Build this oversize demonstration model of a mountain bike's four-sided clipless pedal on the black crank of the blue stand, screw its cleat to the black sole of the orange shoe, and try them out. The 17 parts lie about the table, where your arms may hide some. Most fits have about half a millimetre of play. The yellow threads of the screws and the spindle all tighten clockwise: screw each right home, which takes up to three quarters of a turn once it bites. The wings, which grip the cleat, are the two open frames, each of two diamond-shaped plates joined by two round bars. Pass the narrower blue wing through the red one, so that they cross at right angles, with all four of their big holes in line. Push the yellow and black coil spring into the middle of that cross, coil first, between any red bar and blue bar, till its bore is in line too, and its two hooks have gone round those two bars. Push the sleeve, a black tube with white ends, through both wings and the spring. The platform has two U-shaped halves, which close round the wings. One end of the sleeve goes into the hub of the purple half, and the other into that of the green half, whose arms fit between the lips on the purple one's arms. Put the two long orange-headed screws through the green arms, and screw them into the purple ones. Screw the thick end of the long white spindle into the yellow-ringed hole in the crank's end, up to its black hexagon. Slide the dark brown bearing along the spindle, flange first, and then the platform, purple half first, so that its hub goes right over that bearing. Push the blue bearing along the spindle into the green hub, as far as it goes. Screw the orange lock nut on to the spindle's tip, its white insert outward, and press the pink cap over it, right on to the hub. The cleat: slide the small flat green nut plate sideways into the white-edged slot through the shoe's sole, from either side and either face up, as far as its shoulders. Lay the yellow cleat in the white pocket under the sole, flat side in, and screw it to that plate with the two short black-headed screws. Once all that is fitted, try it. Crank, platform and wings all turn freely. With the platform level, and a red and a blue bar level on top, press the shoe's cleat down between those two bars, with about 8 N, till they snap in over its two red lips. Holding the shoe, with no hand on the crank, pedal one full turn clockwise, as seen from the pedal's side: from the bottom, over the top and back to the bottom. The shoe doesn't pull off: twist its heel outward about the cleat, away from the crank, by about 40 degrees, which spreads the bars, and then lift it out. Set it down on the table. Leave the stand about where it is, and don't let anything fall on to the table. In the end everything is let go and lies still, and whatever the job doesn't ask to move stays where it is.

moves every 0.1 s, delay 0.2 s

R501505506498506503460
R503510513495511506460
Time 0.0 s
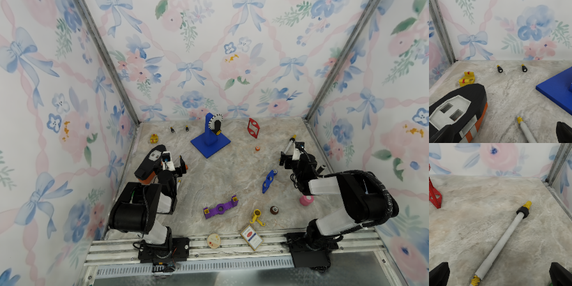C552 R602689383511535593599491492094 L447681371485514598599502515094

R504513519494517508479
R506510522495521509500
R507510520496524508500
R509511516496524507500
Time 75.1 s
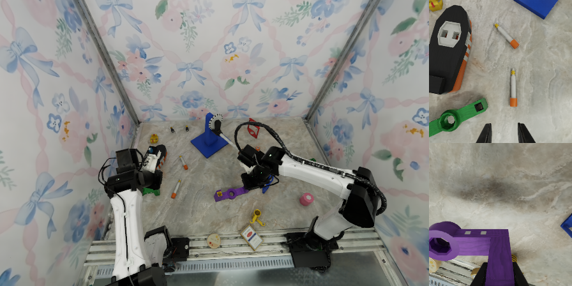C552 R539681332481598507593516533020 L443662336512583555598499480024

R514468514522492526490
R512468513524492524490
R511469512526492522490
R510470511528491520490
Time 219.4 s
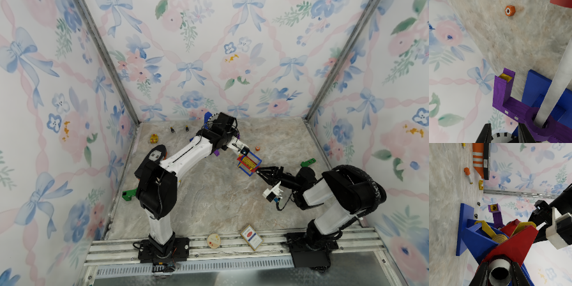C552 R550676351408501540496400493021 L521660387539567563449573455025

R501503502499505500490
R501503502499504500490
R501503502499504500490
R501504502499504500490
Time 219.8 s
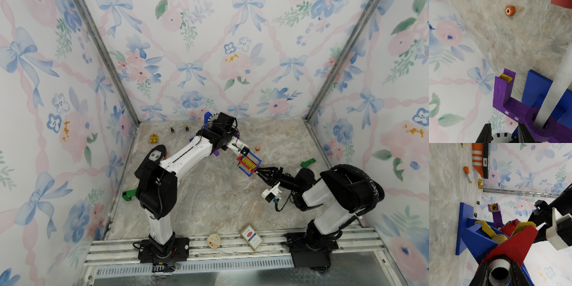C552 R549676351409501541496400492021 L521660387539567563449573455025

R501503502499504500490
R502503502499503500490
R502503502499503500490
R503503502499503500490
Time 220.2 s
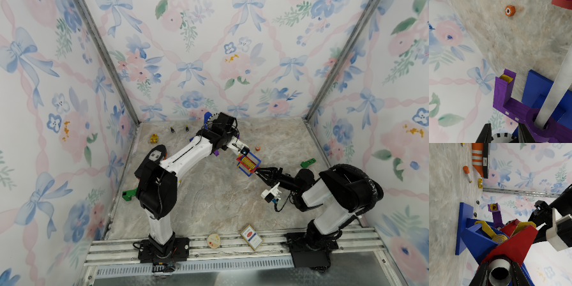C552 R549676351409501542496400492021 L521660387539567563449573455025

R502503502499503500490
R503503502498503500490
R502503502
R502502502
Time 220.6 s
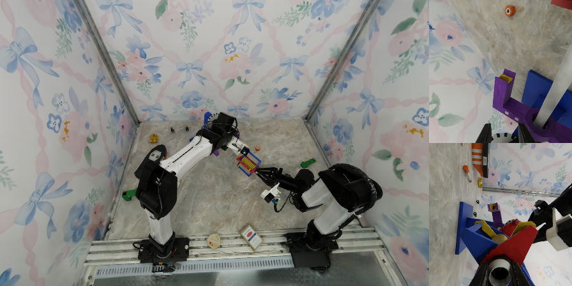C552 R549676351409500542496400492021 L521660387539567563449573455025

R502502502
R501502501
R501502501
R501502501
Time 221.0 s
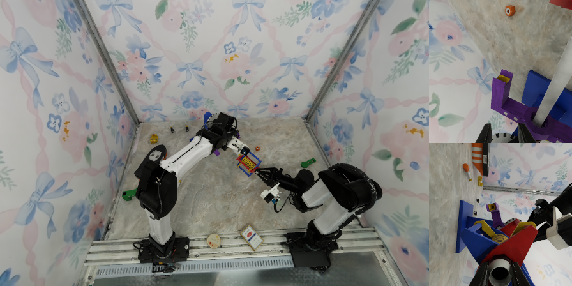C552 R549676351410500543496400492021 L521660387539567563449573455025

R501502501
R501502501
R501502501
R501502501
R501502501
R501502501
R500502501
R499502501
R499502502499501499490
R498501502
R497501503499503499490
R497501503499503499490
R497501504499503499490
R497501504
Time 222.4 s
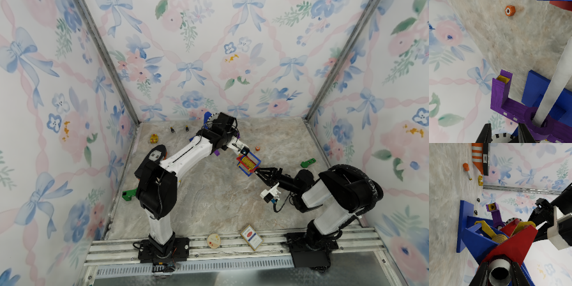C552 R549676351410501544496400493021 L521660387539567563449573455025

R497502503
R497502502
R497503502
R497503501
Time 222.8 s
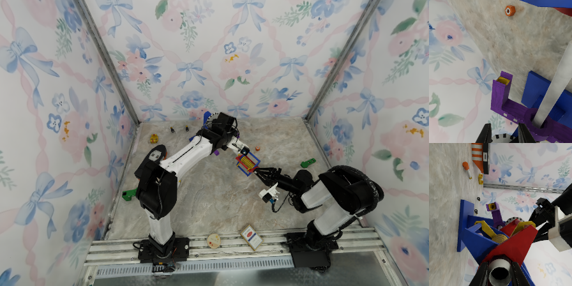C552 R548676351411501546495400493021 L521660387539567563449573455025

R497503500
R498503500
R498503500
R498503500
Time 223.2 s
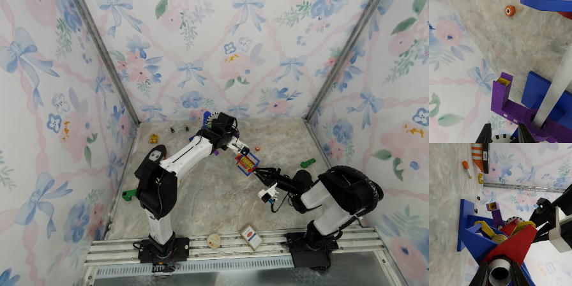C552 R547676351411501546495400493021 L521660387539567563449573455025

R498503500
R499503500
R499503500
R499503500
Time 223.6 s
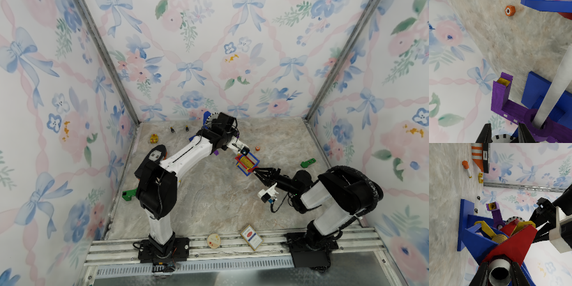C552 R547676351412501547495400493021 L521660387539567563449573455025

R499503500
R499503500
R499503500
R499503500
R499503500
R499503500
R501499500498498497490
R504496500496496494490
R503496500496496494490
R501499499498495496490
R497501496500494497490
R497501496501494498490
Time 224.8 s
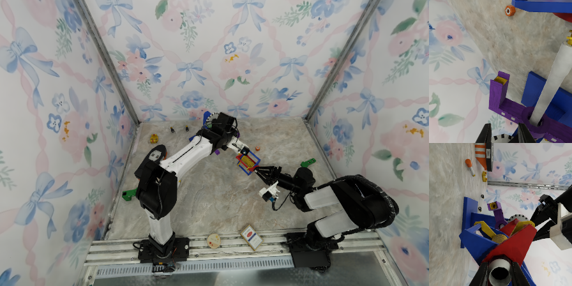C552 R548675352412506548492400497021 L521660387539567563449573455025

R497501496501494499490
R497501496500495499490
R497501496500495499490
R496501496500496499490
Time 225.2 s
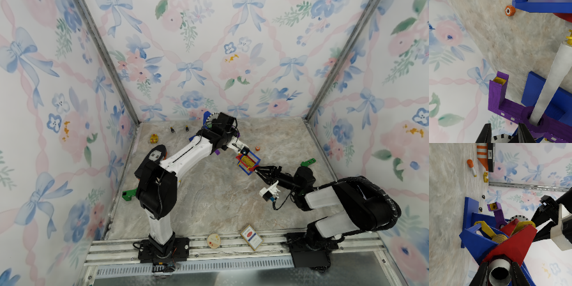C552 R548675352412507547491400497021 L521660387539567563449573455025

R497501496500497500490
R498501497
R499501498
R499501498
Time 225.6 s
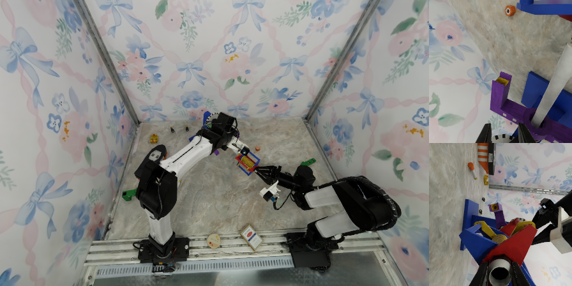C552 R548675352411507545490401496021 L521660387539567563449573455025

hold
hold
hold
hold
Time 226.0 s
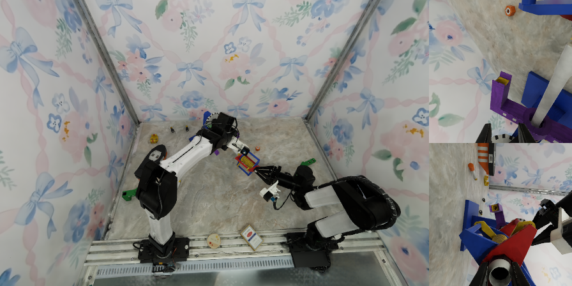C552 R548675352411507544490401496021 L521660387539567563449573455025

hold
R499500500500499499490
R498500501501499498490
R497500502502499497490
R496500504502499497490
R497499504501499497490
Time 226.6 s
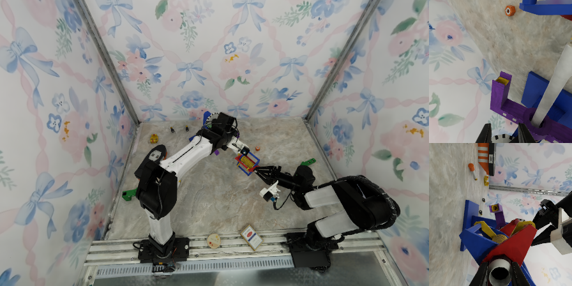C552 R548675352410507544490401495021 L521660387539567563449573455025

R497499504
R497499504
R498499504
R498499504
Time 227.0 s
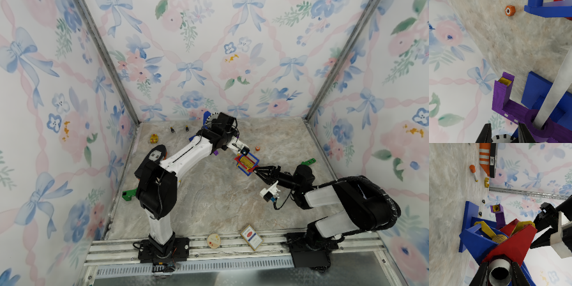C552 R547675351410508542488401494021 L521660387539567563449573455025

R498499504
R498499504
R498499504
R498499504
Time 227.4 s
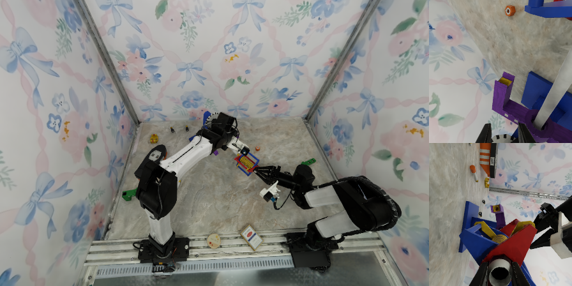C552 R547675351410508542488401493021 L521660387539567563449573455025

R498500504
R499500504
R499500504
R499500504
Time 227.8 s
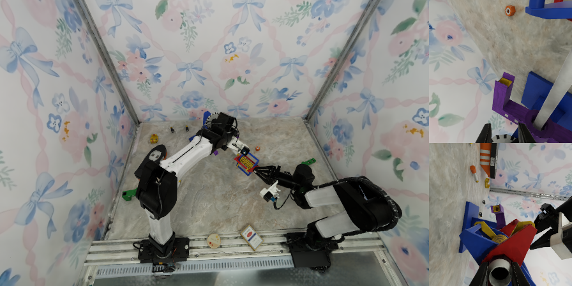C552 R547675351410508542488401494021 L521660387539567563449573455025

R498500504500502500490
R498501504500503501490
R497501504500503502490
R498502504500504503490
R499502504500505504490
R500502504499506504490
R500502504499506504490
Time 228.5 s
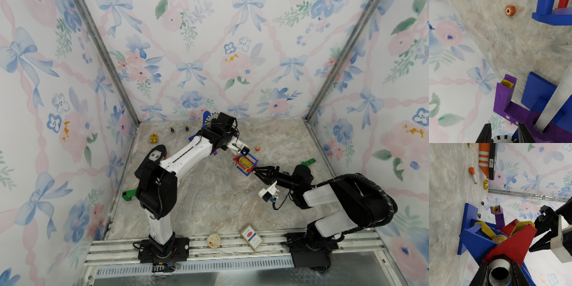C552 R546676351409507541489401492021 L521660387539567563449573455025

R500502504499506504490
R501502504499507504490
R501502504498507504490
R501501504498506503490
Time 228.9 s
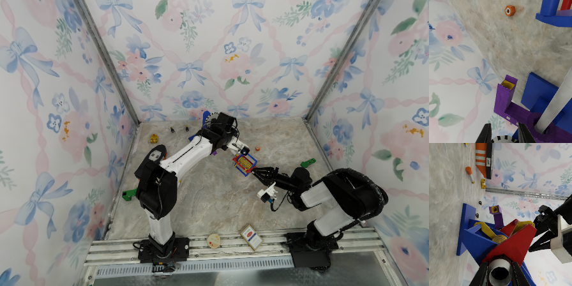C552 R545676351410503543492401492021 L521660387539567563449573455025

R501500504498505502490
R501499504498505502490
R501499503498505501490
R502499503499505501490
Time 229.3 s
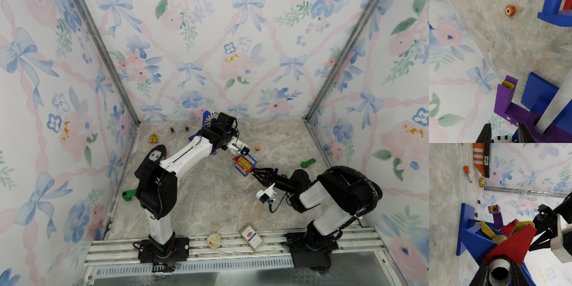C552 R544677350410502544494400492021 L521660387539567563449573455025

R502499504499504501490
R502499504499504501490
R503499504499504501490
R503499504499504501490
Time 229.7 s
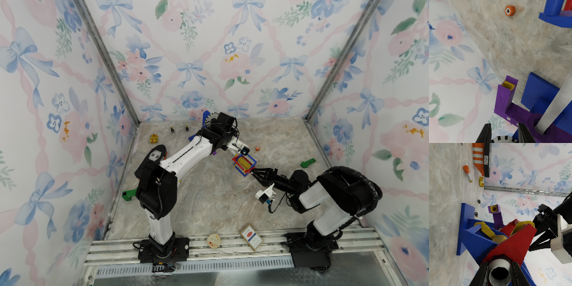C552 R544677350411502545494400493021 L521660387539567563449573455025

R503499504499503501490
R503499504499503501490
R503499504499503501490
R503499504499503501490
R503499504499503501490
R503499504499503501490
R503499504499503501490
R503499504499503501490
R502499504499504501490
R501500504499504501490
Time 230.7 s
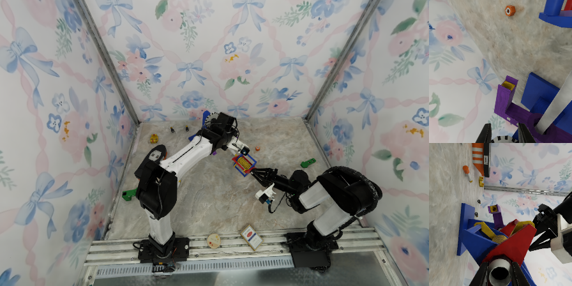C552 R544676350411502545495400493021 L521660387539567563449573455025

R500500504499504502490
R500500505498504502490
R499500505498504502490
R499500505498504502490
R499500505498504502490
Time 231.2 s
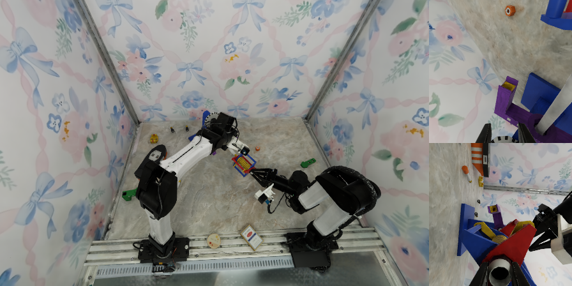C552 R543676350411501546495400494021 L521660387539567563449573455025

R500501506498504502490
R500500506499503502490
R500500505499503502490
R499499505499503502490
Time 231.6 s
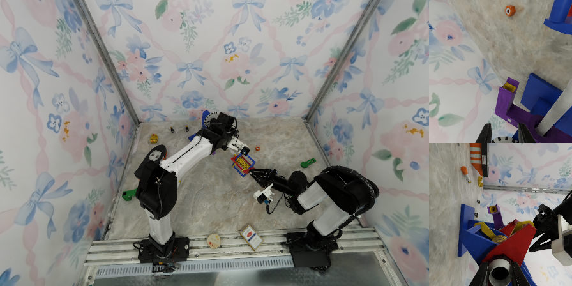C552 R542676350411501546497400495021 L521660387539567563449573455025

R499498505499503501490
R499498505499503501490
R500497504499503501490
R500497504499503501490
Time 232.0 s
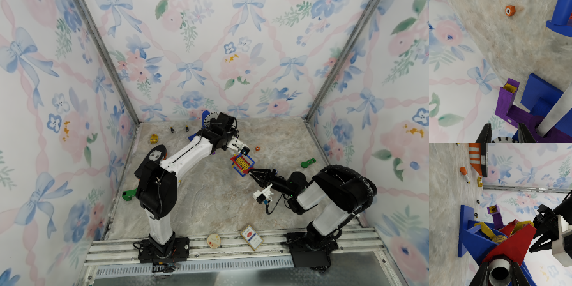C552 R542676350411500546497400495021 L521660387539567563449573455025

R501497505499503501490
R501498505
R501498505
R501498505
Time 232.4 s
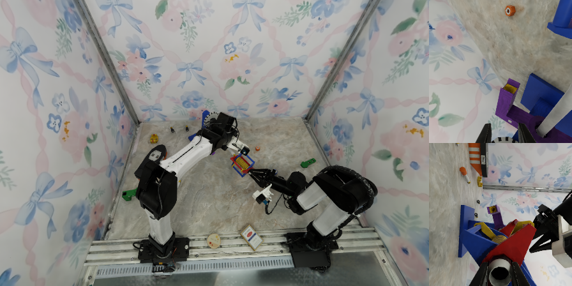C552 R541676350412500547497400496021 L521660387539567563449573455025

R501498505
R501498505
R501498505
R502498505
R502498505
R502498505
R502498505
R502498505
R501496503498502500490
R501494501496501499490
R500493499495501498490
R500493498495500497490
R499495498497499498490
R499497498
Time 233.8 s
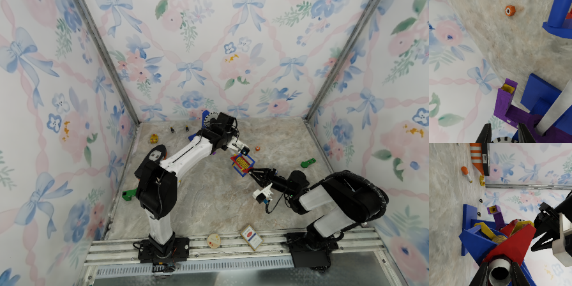C552 R542675350412504548496400500021 L521660387539567563449573455025

R498498498
R499498497
R499498497
R499498497
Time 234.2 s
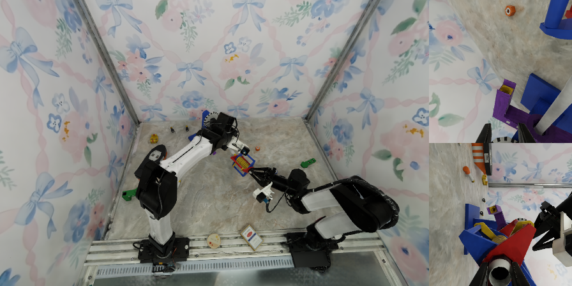C552 R542675350413506549494400503021 L521660387539567563449573455025

R499498497
R499499498
R499499498
R499499498
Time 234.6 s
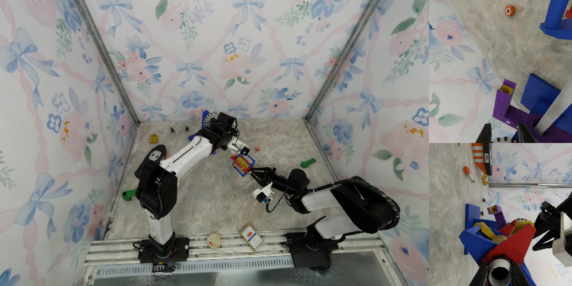C552 R542675350413507549494400503021 L521660387539567563449573455025

R499499498
R499499498
R499499498
R501499500503498497490
R504499501505499494490
R503499500504499495490
R502499501503500496490
R501499502
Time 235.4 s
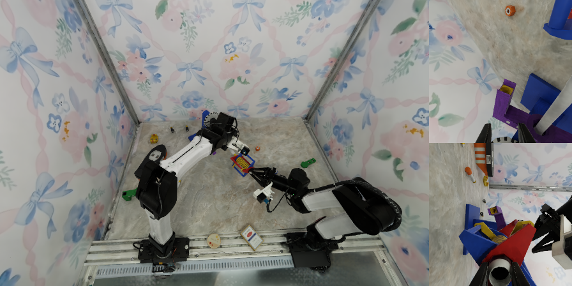C552 R542675349412508547491400500021 L521660387539567563449573455025

R501498502
R501498502
R501498502
R501498502
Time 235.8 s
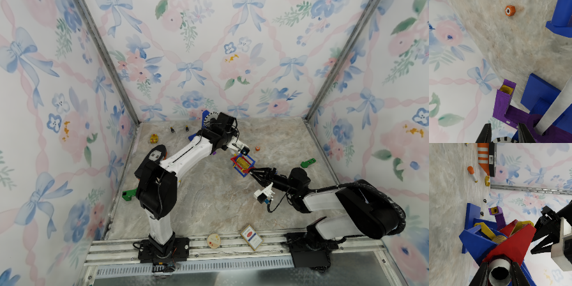C552 R542675349412509547489401498022 L521660387539567563449573455025

R500498502
R500499502
R501499502
R501499501
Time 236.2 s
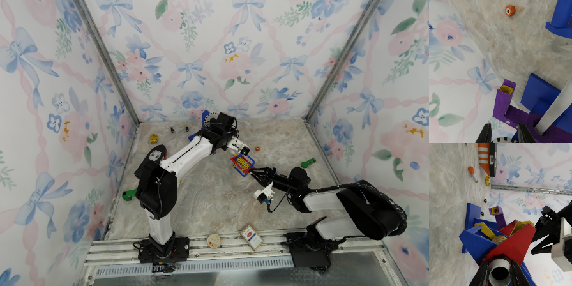C552 R542675349412509547489401499021 L521660387539567563449573455025

R501499501
hold
hold
R501499501500500501490
R501499501
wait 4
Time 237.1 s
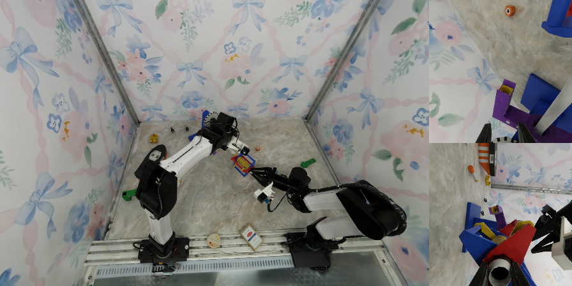C552 R542675350412509547489401499022 L521660387539567563449573455025

hold
hold
hold
R498499501
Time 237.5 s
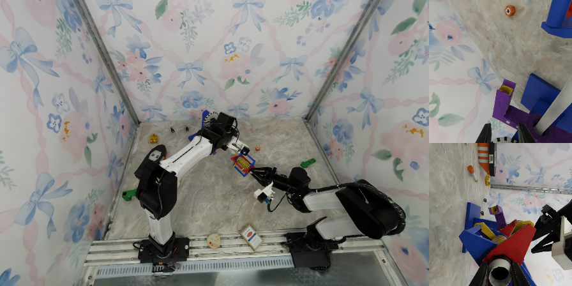C552 R542675350412509547489401499022 L521660387539567563449573455025

R497499502
R496499504
R496498505501500500490
R497498504
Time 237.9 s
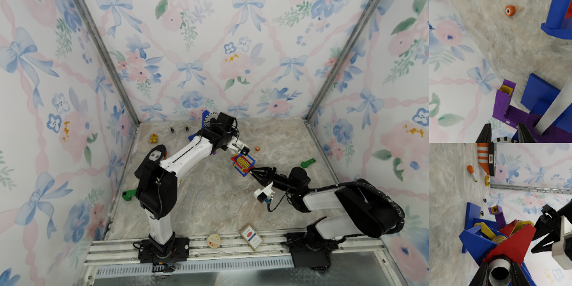C552 R542675350412509547489401499022 L521660387539567563449573455025

R497498504
R498498504
R498498505
R499498505
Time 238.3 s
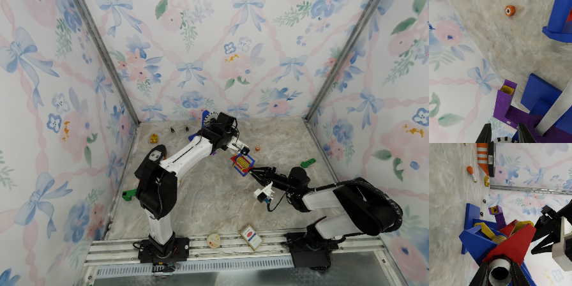C552 R542675350412508546490401498022 L521660387539567563449573455025

R499498505
R499498505
R500498504
R500498505
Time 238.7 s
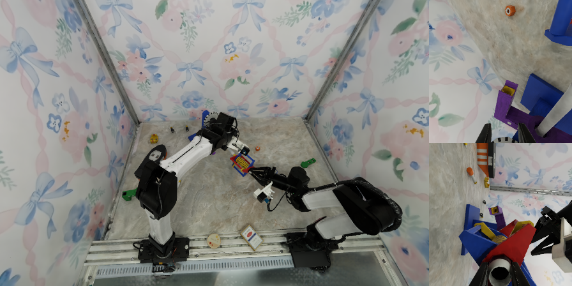C552 R541675350411508546490401498021 L521660387539567563449573455025

R500499504
R500499504
R501499504
R501499504
R501499504
R500499504
R499500504501503501490
R499501504502503502490
R499501504502504502490
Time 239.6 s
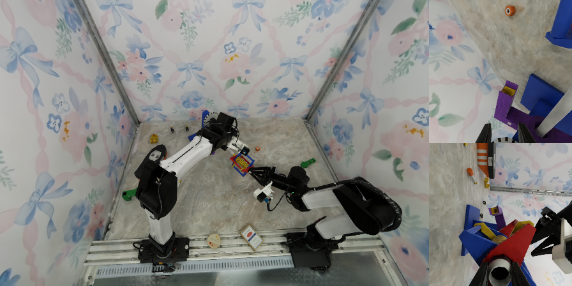C552 R541675350411508545490401498021 L521660387539567563449573455025

R500501503501504503490
R501501503501505503490
R502502503501505503490
R503502502501506503490
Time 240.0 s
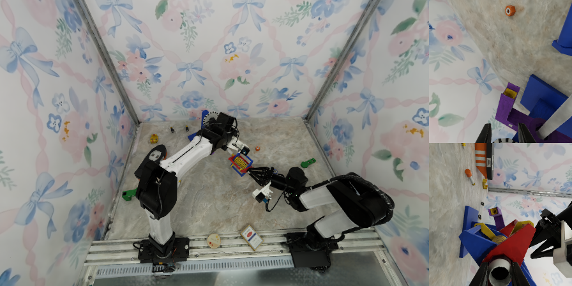C552 R540675350411506545491400497021 L521660387539567563449573455025

R503502502501506503490
R504502502501507503490
R504502502500506503490
R504502502500506503490
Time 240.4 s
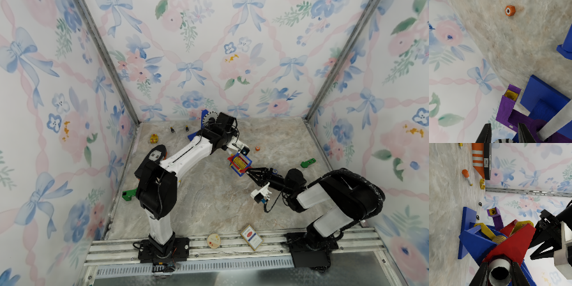C552 R539676350411503545494400496021 L521660387539567563449573455025

R504500501500506502490
R504499501500506501490
R505499501499506501490
R504498501499505501490
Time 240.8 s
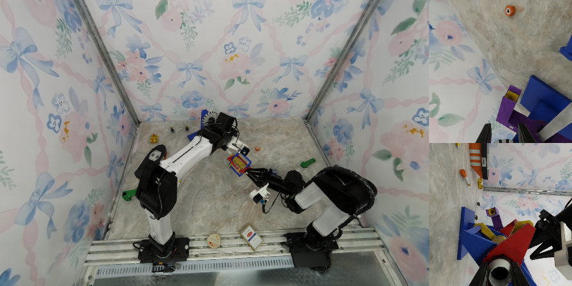C552 R538676350411501546496400495021 L521660387539567563449573455025

R505498501500505501490
R505498501500505501490
R506498501500505500490
R506498501500504500490
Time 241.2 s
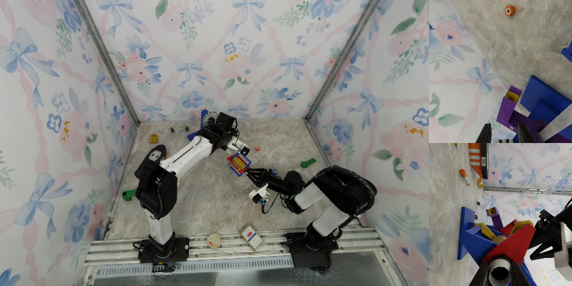C552 R537676350412501547496400495021 L521660387539567563449573455025

R506498501500504500490
R506499501500504500490
R505499500500504501490
R504498500500503501490
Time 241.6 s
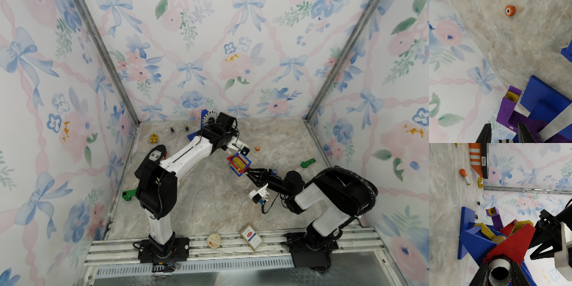C552 R538676350412502547496400496021 L521660387539567563449573455025

R503498499
R501498499
R500499498
R499499497
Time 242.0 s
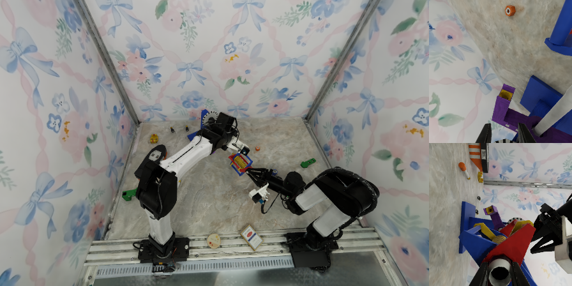C552 R539676351414502551496400497021 L521660387539567563449573455025

R499499497
R498499497
R499499497
R499499498
R499499498
R498499497
R498500499502499498490
R498500500503500497490
R498500501503501495490
R497501502504501494490
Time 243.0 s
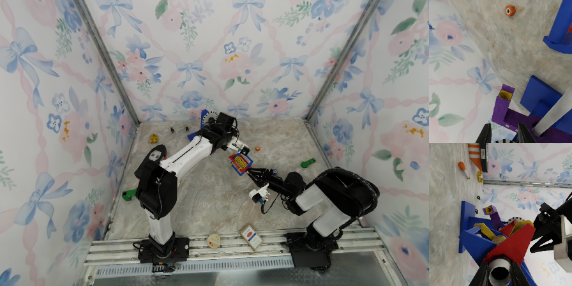C552 R539676351414501551496400496021 L521660387539567563449573455025

R496503503503501493490
R496506505503502492490
R496505506503502492490
R496502506504502492490
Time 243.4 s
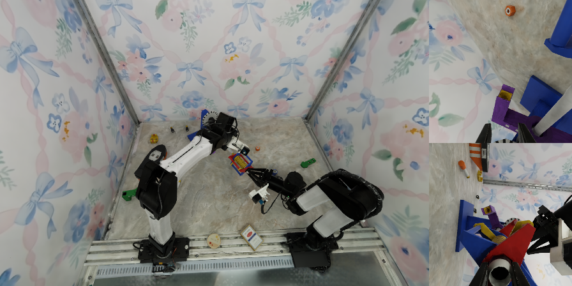C552 R539675350414502551493401493021 L521660387539567563449573455025

R496501506504502493490
R496501506504502494490
R495501505503501495490
R495500505502501496490
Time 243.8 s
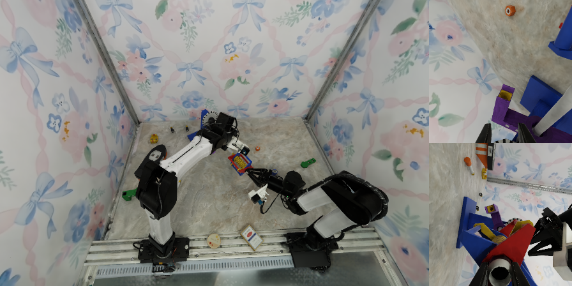C552 R538676350415505553487401490021 L521660387539567563449573455025

R495499505
R494499504
R494499505
R495499505
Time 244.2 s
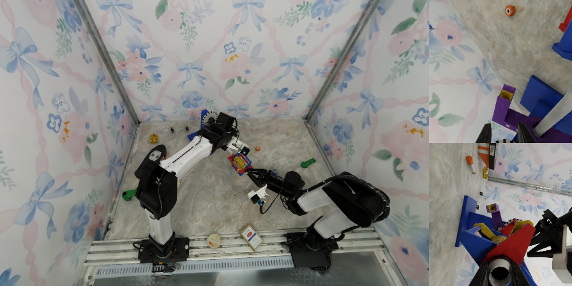C552 R538676350416506553485402488021 L521660387539567563449573455025

R496499505
R496499506
R496499506
R497499506
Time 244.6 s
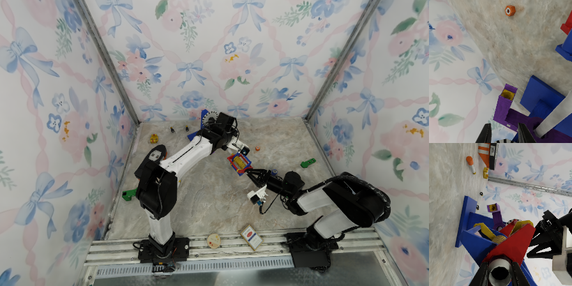C552 R538676350416507553485402488021 L521660387539567563449573455025

R498499506
R500500506
R501500505
R501500505
